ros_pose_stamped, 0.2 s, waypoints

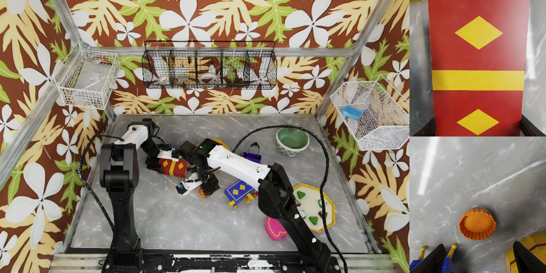R 281 59 71, 0 -2 -100, 87 49 -1, 77. L 407 249 26, -7 -33 -94, -99 17 1, 73. Camera -117 59 888, 63 0 -78, 0 -100 0
right_pose: {position: {x: 0.2809, y: 0.0592, z: 0.0711}, orientation: {x: 0.506, y: 0.862, z: -0.007, w: 0.005}}
right_gripper: {position: 0.0771}
left_pose: {position: {x: 0.4072, y: 0.2489, z: 0.0259}, orientation: {x: 0.636, y: -0.753, z: 0.104, w: 0.134}}
left_gripper: {position: 0.0728}

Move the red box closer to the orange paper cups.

right_pose: {position: {x: 0.2804, y: 0.0586, z: 0.0709}, orientation: {x: 0.506, y: 0.863, z: -0.006, w: 0.005}}
right_gripper: {position: 0.0778}
left_pose: {position: {x: 0.4072, y: 0.2489, z: 0.0259}, orientation: {x: 0.635, y: -0.753, z: 0.105, w: 0.133}}
left_gripper: {position: 0.0626}
